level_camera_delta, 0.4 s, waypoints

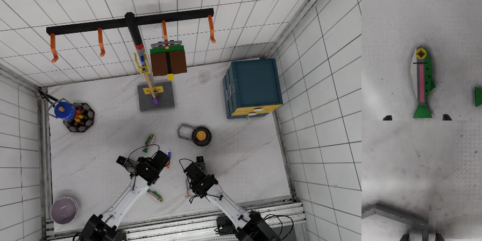R 100 1150 -69, 0 100 -1, 99 0 12, 24. L -190 1096 2, -42 89 19, 43 2 90, 41. Camera 1164, 0 98 19, 100 0 0

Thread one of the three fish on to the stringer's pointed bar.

R501500499500500500476 L500500500500500500501
